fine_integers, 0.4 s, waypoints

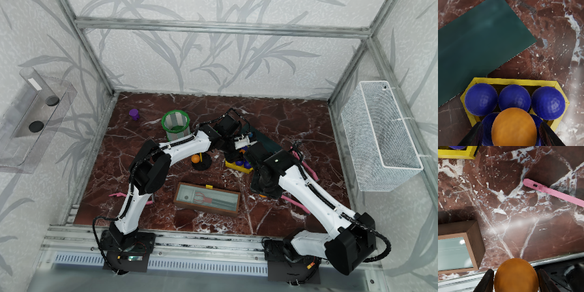R 174 -187 151, 7 -3 -100, -26 -97 1, 38. L 371 -107 69, 17 -55 -82, -96 -27 -1, 54. Camera -139 -43 972, 51 3 -86, 6 -100 0
17408,-18673,15104,30949,-4011,1181,3777,37097,-10662,6943,21500,-16343,6895,5368

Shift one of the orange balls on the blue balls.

17382,-18702,15116,30957,-4009,1181,3274,37053,-10638,6819,21440,-16401,6820,3854
